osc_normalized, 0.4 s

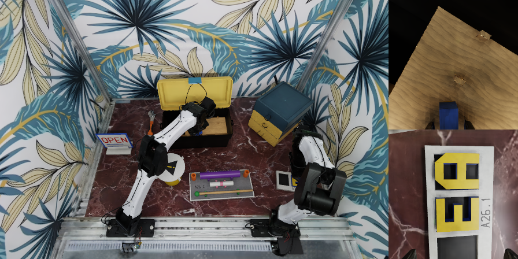R 214 -431 91, -17 -28 -95, -98 16 13, 72. L 444 27 104, 35 8 -94, 52 -84 12, 23. Camera -146 11 974, 56 2 -83, 0 -100 -2

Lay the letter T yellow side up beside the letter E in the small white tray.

[0.000, 0.000, 0.000, 0.000, 0.000, 0.000, -0.55, -0.005, 0.009, 0.002, 0.008, 0.010, 0.003, 0.96]
